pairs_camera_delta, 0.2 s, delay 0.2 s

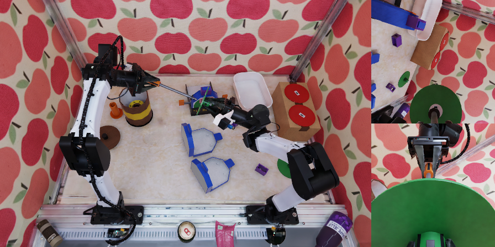R 78 -75 815, -92 -39 0, 33 -79 -52, 26. L -112 -154 827, 85 -1 53, 32 -79 -52, 20. Camera 963, 1 -51 -86

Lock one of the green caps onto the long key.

R: position x=-15 y=-5 z=+5 rotation rx=-0.3 ry=+0.7 rz=+0.5 grip=-26 | L: rotation rx=+0.1 ry=+0.0 rz=+0.0 grip=-20
